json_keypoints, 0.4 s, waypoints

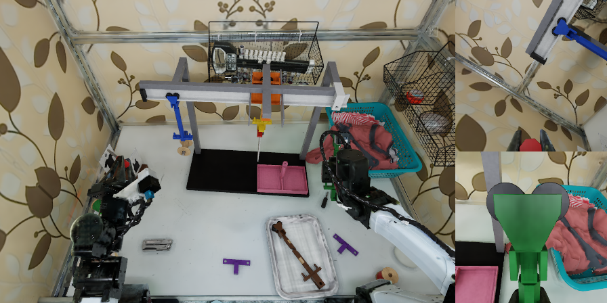R 379 -268 221, 89 -17 -43, -12 -98 14, 14. L 258 302 380, 98 -1 21, 18 -49 -85, 14. Camera -115 49 881, 62 2 -78, 0 -100 -2
{"right": {"points": [272.8, -247.4, 271.9, 381.4, -251.2, 218.2, 377.3, -284.7, 223.2]}, "left": {"points": [140.3, 302.9, 355.6, 260.7, 293.8, 366.0, 254.7, 310.4, 394.9]}}

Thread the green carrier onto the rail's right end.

{"right": {"points": [274.3, -303.0, 317.4, 394.7, -302.6, 315.5, 393.2, -321.8, 320.9]}, "left": {"points": [140.3, 302.8, 355.7, 259.5, 297.1, 372.0, 256.0, 306.9, 389.0]}}
